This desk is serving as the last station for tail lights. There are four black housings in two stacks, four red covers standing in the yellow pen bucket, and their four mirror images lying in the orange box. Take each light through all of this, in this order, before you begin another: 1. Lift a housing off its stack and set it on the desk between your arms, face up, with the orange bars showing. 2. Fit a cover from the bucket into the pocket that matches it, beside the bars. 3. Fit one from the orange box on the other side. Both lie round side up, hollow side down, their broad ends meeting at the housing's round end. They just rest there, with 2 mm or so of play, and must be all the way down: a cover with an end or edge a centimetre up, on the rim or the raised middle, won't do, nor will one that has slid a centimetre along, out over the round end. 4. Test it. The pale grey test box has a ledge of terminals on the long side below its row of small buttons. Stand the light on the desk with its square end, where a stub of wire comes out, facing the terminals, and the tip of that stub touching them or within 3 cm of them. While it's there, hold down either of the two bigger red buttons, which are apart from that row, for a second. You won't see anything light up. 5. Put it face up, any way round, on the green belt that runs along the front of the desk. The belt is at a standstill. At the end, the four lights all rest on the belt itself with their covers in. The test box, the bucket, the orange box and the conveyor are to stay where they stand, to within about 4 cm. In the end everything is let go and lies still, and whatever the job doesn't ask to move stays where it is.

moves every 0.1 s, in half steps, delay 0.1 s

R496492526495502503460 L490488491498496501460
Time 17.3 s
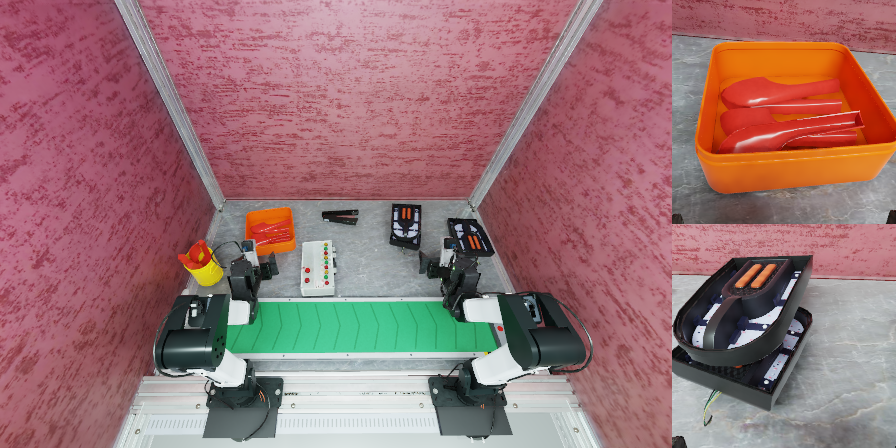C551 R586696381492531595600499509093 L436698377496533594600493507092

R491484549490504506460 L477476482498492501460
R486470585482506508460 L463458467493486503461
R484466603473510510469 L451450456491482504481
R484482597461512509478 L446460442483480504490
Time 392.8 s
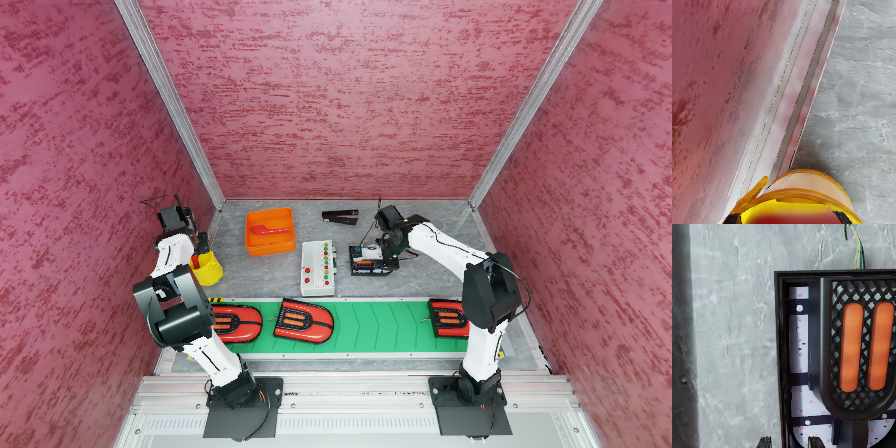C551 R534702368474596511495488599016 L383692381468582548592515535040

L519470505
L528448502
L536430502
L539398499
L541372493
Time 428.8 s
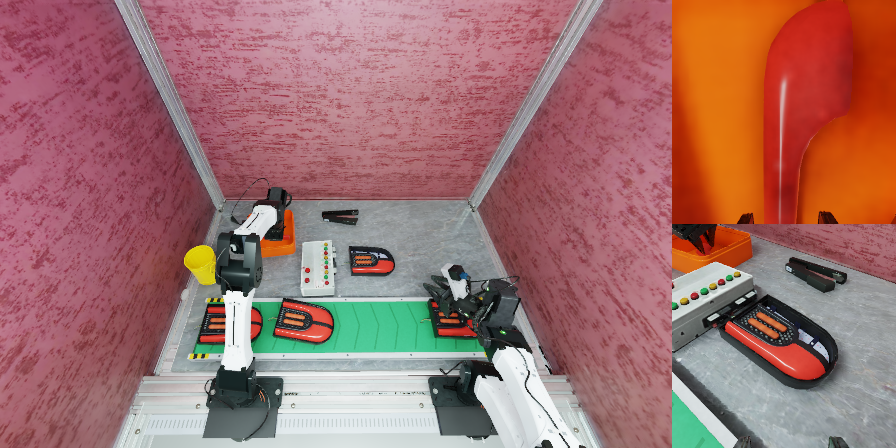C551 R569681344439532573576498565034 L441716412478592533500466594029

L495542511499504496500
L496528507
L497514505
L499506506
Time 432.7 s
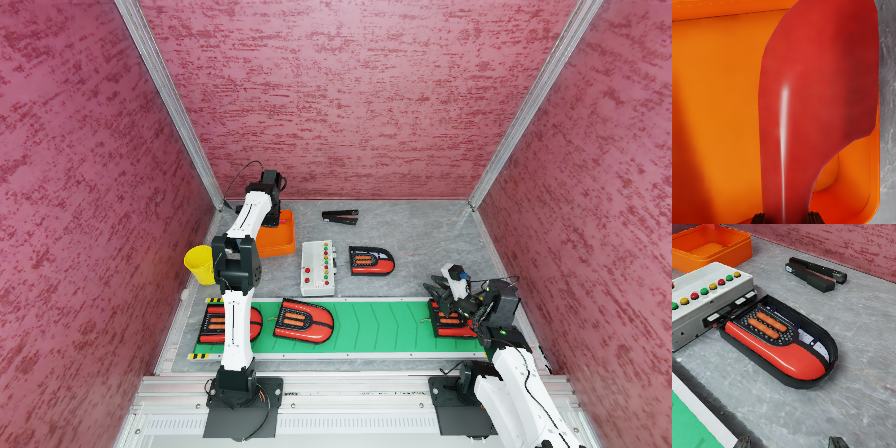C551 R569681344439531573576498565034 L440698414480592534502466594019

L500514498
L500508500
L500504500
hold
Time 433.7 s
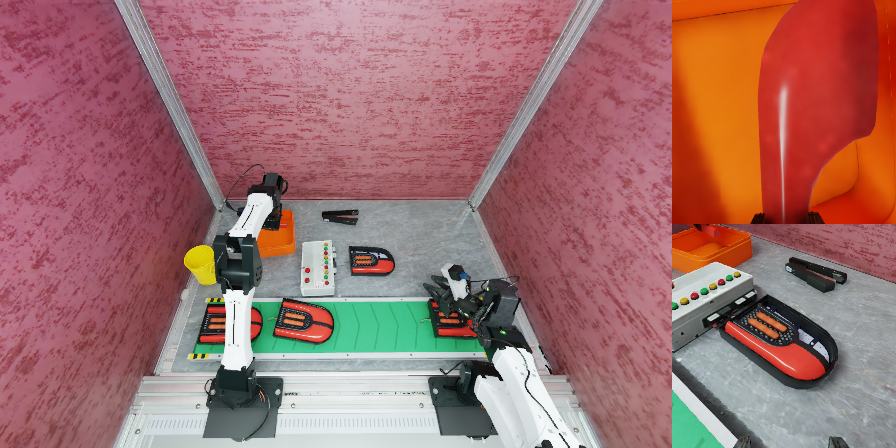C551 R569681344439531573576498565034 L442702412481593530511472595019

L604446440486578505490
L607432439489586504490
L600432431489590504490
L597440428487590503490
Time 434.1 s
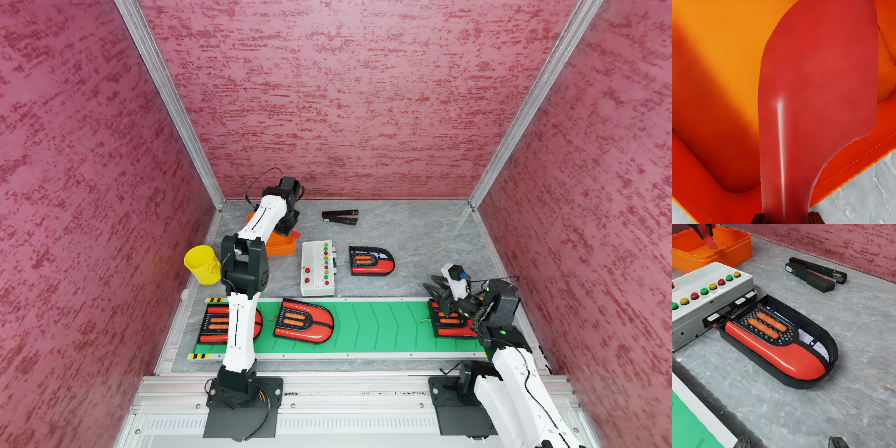C551 R569681344439531573576498565034 L459699404488595527548482586019

L594452423486592505490
L592456421485592503490
L589460418487594503490
L587458420487594501490
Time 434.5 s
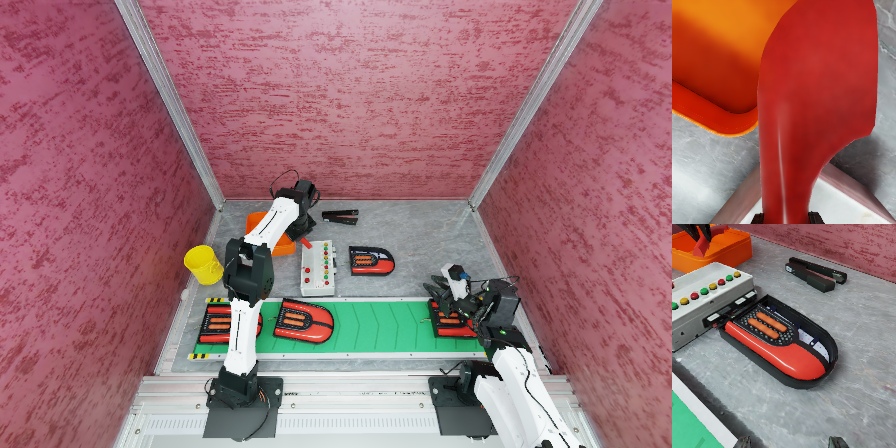C551 R569681344439531573576498565034 L471697395494597522578491562019

L583458417490594500490
L583460419490594498490
L579462416490594498490
L577464417491594496490
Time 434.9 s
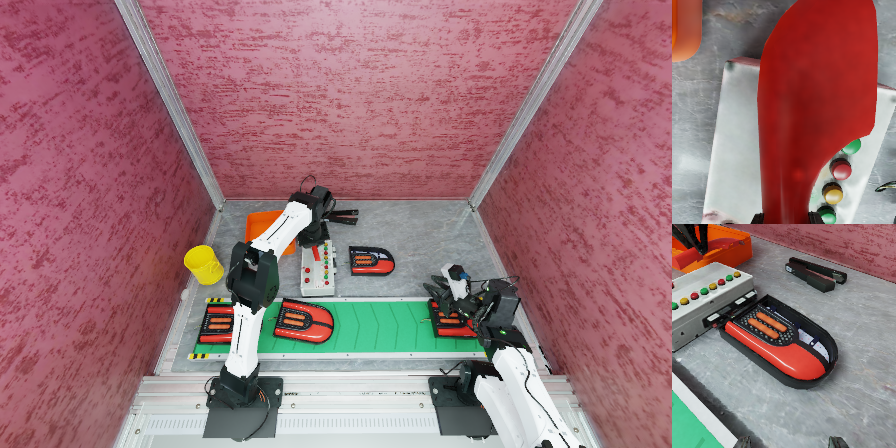C551 R569681344439531573576498565034 L485695383500599515598497521019

L575468417489594493490
L573468414489594493490
L571470414490594491490
L569472414490594489490
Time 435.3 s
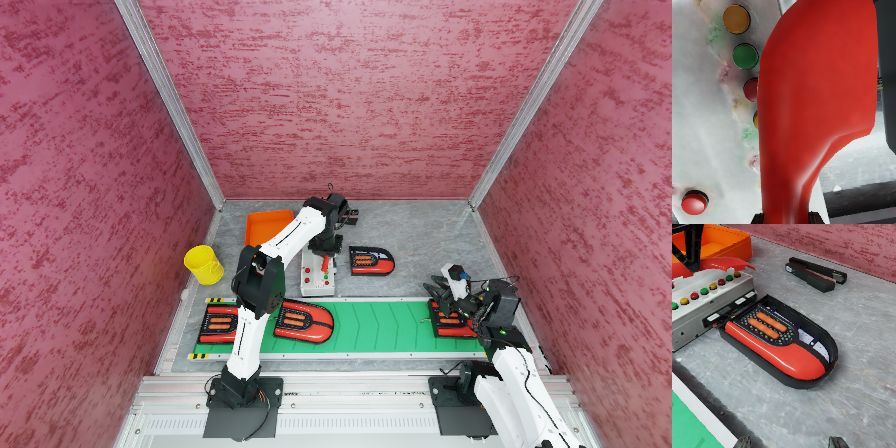C551 R569681344439531573576498565034 L496695373504600507597498475019

L569474414491594488490
L568474413491594488490
L566478413491594486490
L566480413489594485490
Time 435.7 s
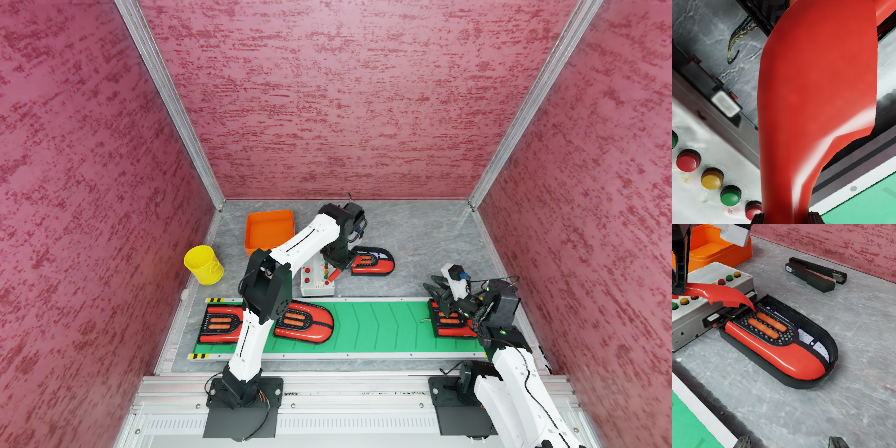C551 R569681344439531573576498565034 L507696361506600499575494435019

L566486413487592485490
L566490413487592485490
L567496415486592482490
L569502417484592482490
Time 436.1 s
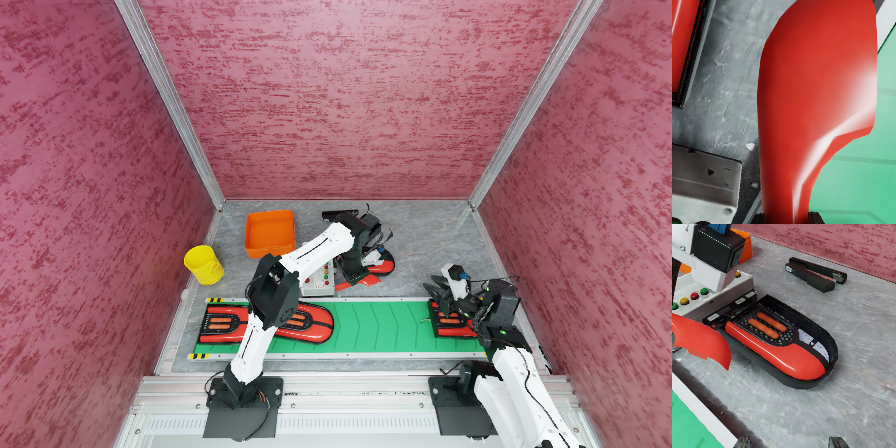C551 R569681344439531573576498565034 L518696347507599490533488406019

L567508417482592479490
L567510415482592479490
L564510412480590479490
L564508412481588477490
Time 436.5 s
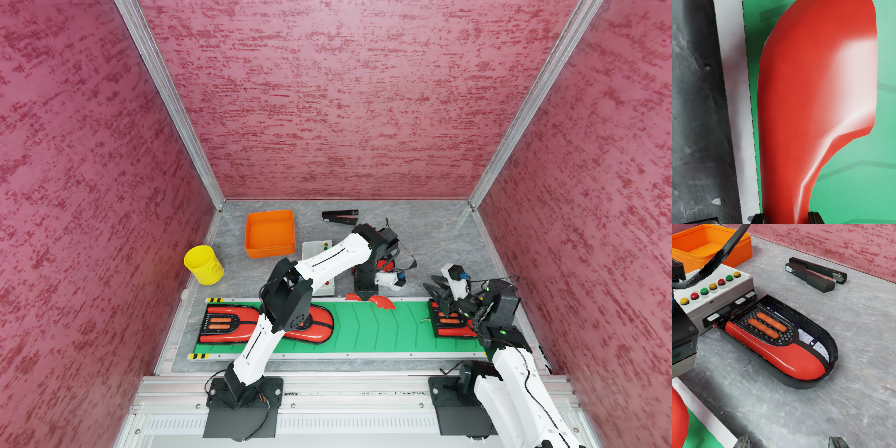C551 R569681344439531573576498565034 L526699338505598482493482402019

L553516424482574479490
L544524434482562481490
L529530455485540484490
L521536472487524487490
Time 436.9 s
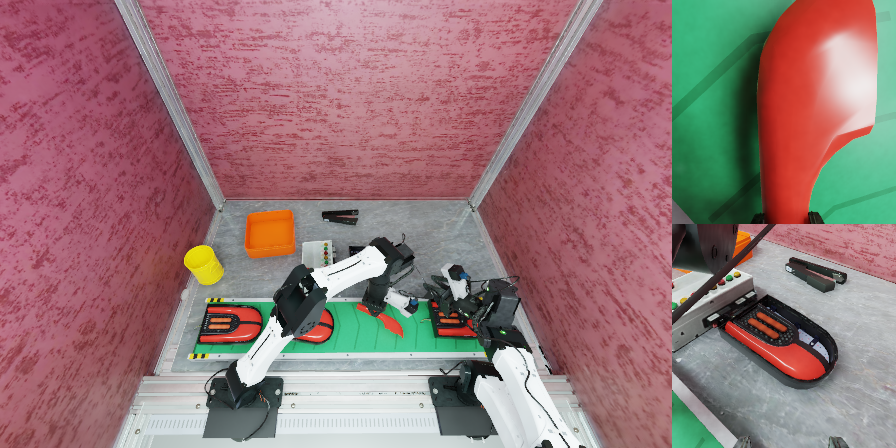C551 R569681344439531573576498565034 L533704328502597474457478412019

L515532481491512488490
L514528483490506489490
L514516485490502491490
L514508485492502492490
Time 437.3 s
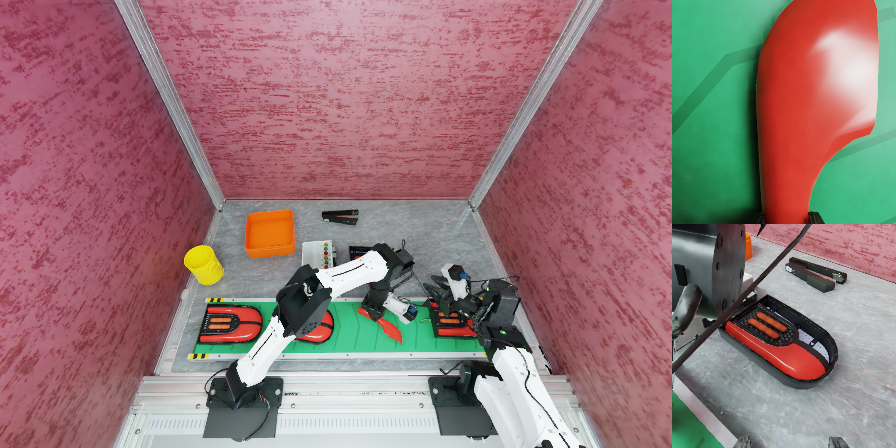C551 R569681344439531573576498565034 L533709327502596473451477416019

L514508483492500492514
L514508483491500494512
L514506483491500494510
L512500482491500494500
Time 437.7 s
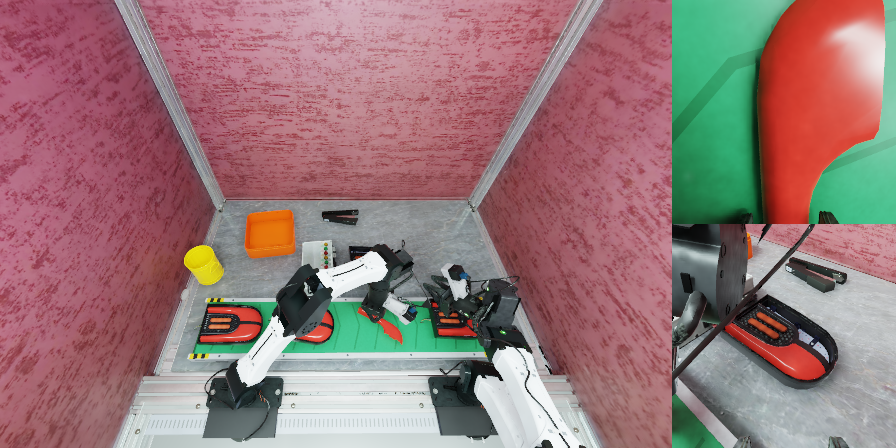C551 R569681344439531573576498565034 L534711327503596473450478416030

L510496484493500496500
L505496487495500497500
L499478498
L494458507
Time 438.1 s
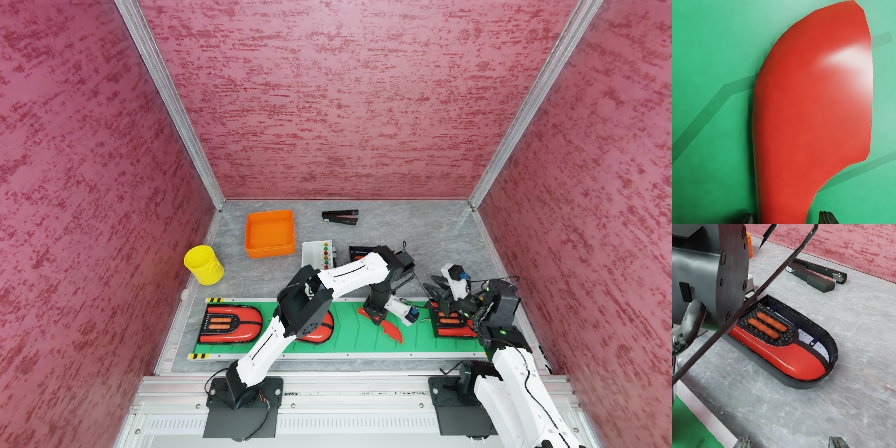C551 R569681344439531573576498565034 L535711325505595470449477417030

L493440513
L494428515
L487440513491496494500
L474456513482492488500
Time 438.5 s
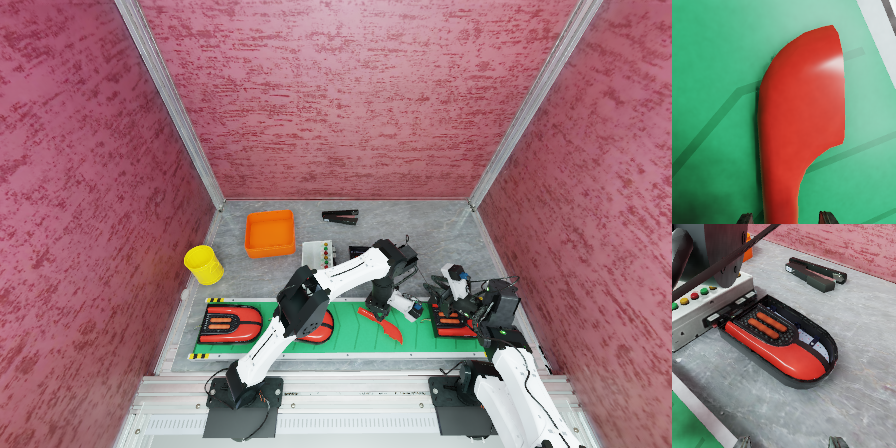C551 R569681344439531573576498565034 L537702326509595470448479417030

L467466517475490476500
L469462519474488461500
L476456523476488443500
L487450530482486428500
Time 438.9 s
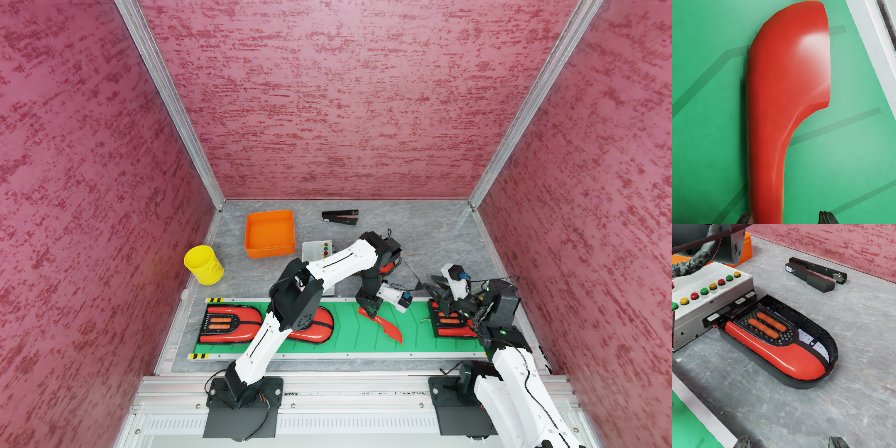C551 R569681344439531573576498565034 L529703328520587455453468417030

L491462529488486421500
L494476527492488422500
L497484522498492430500
L501484521505494435500
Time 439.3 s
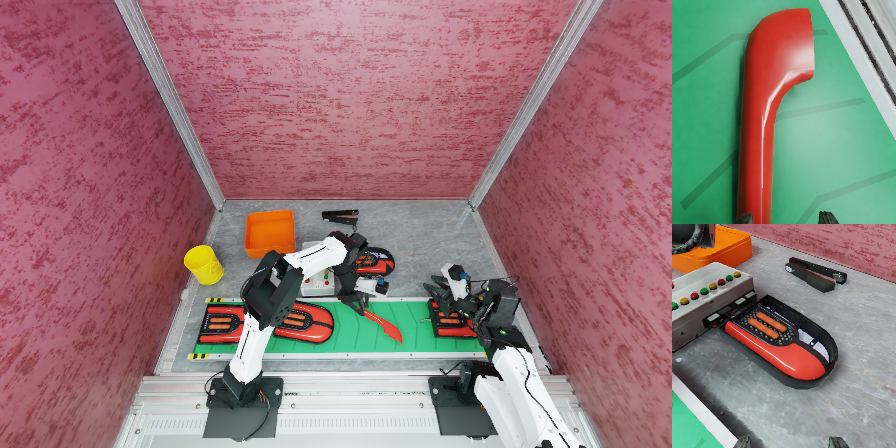C551 R569681344439531573576498565034 L524704330545573449454471416030

L508474518511496451500
L512466517514500466500
L515466516513500478500
L511466513512500484500
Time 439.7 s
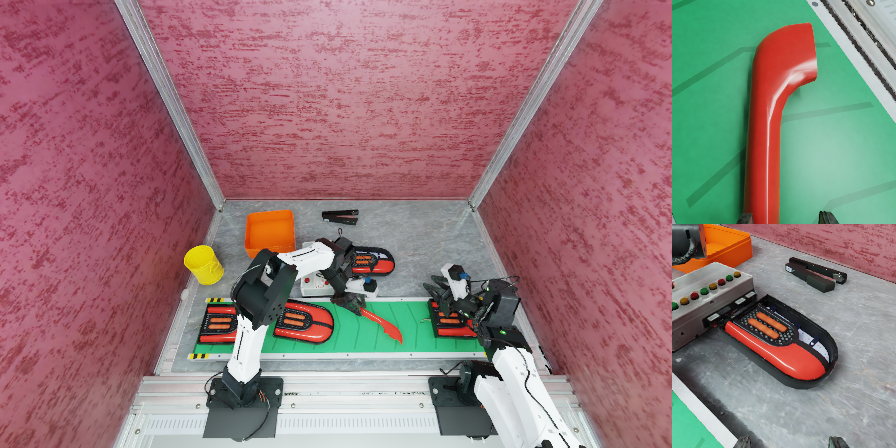C551 R569681344439531573576498565034 L523706331560563450452479415030

L506468510509500488500
L503470507508500492500
L501472506506500493500
L501482506503500495500
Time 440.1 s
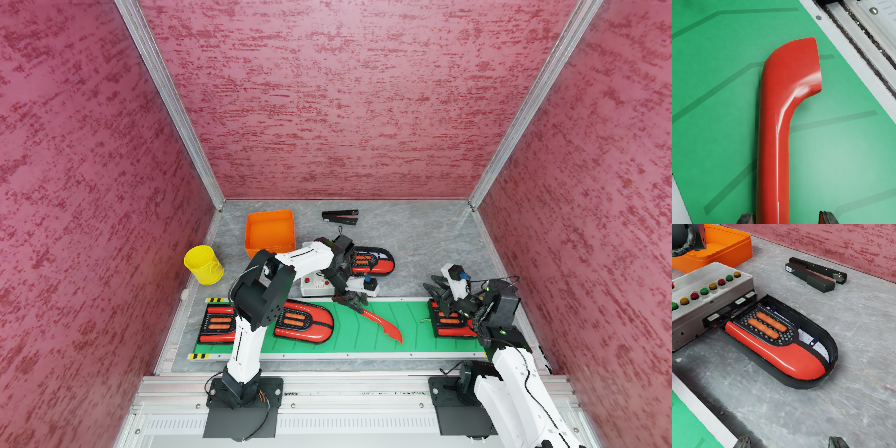C551 R569681344439531573576498565034 L524703332562562452451484415030

L499494504
hold
hold
hold
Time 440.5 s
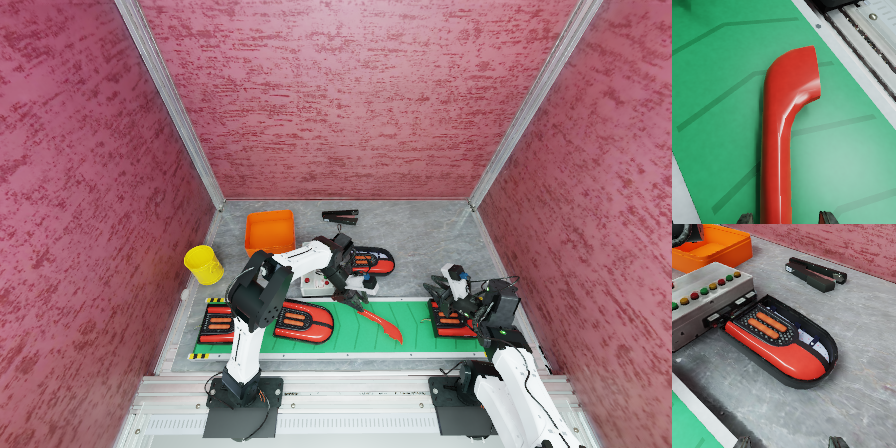C551 R569681344439531573576498565034 L524701332563561453450486414030

hold
L511518496
L525536491
L535546483
L539556474
L537556472495498505500
L532554477495496505500
